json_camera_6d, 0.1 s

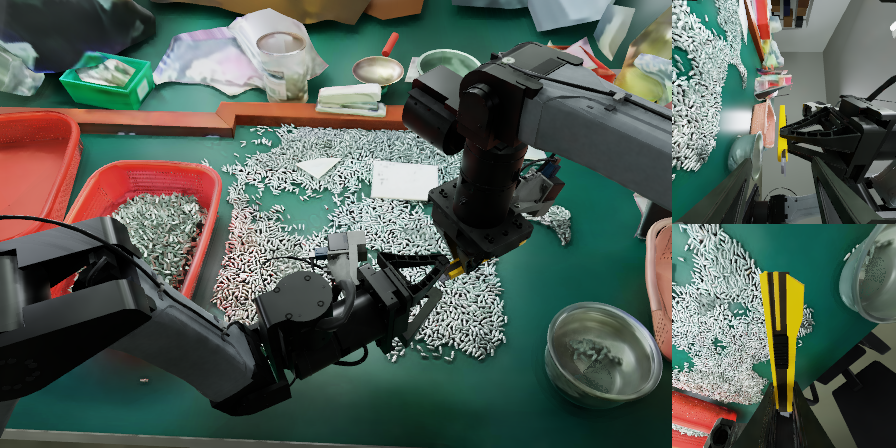R 154 42 673, 1 66 75, 51 64 -57, 18. L 116 65 665, 86 -39 31, -2 -65 -76, 62. Camera 687, -1 -65 -76
{"right": {"position": [0.154, 0.042, 0.673], "rotation": [0.859, -0.392, 0.328, 0.511, 0.641, -0.573], "gripper": 0.018}, "left": {"position": [0.116, 0.065, 0.665], "rotation": [-0.502, -0.649, 0.571, -0.022, -0.651, -0.759], "gripper": 0.062}}

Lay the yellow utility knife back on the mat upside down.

{"right": {"position": [0.154, 0.042, 0.673], "rotation": [0.859, -0.393, 0.329, 0.512, 0.640, -0.573], "gripper": 0.000}, "left": {"position": [0.116, 0.065, 0.665], "rotation": [-0.503, -0.648, 0.572, -0.023, -0.652, -0.758], "gripper": 0.061}}
